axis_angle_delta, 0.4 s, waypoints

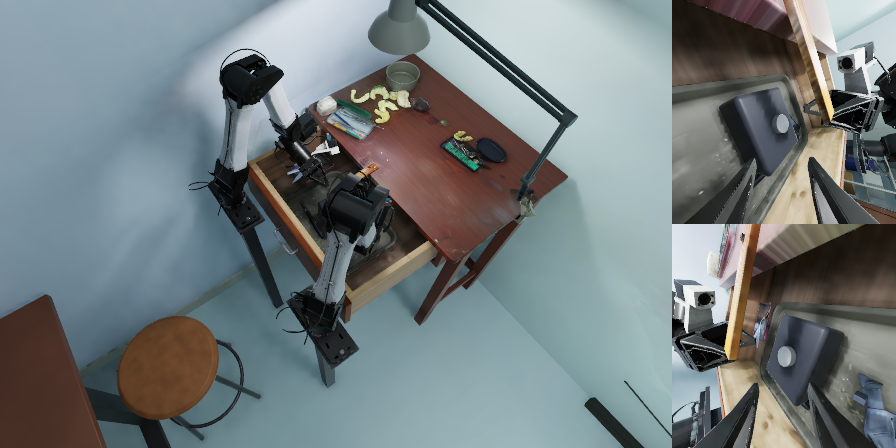R 276 18 -31, 25 80 -54, 26 -60 -76, 52. L 273 146 -28, 20 -84 -51, -36 -54 76, 54. Camera -129 -483 1002, 29 41 -87, 81 -58 -1

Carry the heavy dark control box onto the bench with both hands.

right position: 0.0 0.1 -0.1; rotation: -0.64 0.01 -0.77 0.5; gripper: 5.2
left position: 0.8 0.1 -0.2; rotation: 0.31 -0.93 -0.21 3.4; gripper: 5.3
